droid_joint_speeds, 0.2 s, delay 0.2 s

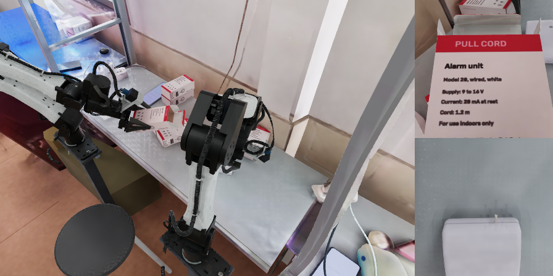R joints 16 103 71 -62 -10 79, 284 -200 57, -11 15 -98, -89 -45 4, 91. L joints -56 45 16 5 -8 8, 187 77 143, 63 -67 -40, -77 -61 -19, 65. Camera -179 -510 750, 51 45 -73, 66 -75 0

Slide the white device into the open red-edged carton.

[-0.01, 0.06, -0.07, 0.09, 0.00, -0.01, 0.02, 0.00, 0.00, 0.00, 0.00, 0.00, 0.00, 0.34]
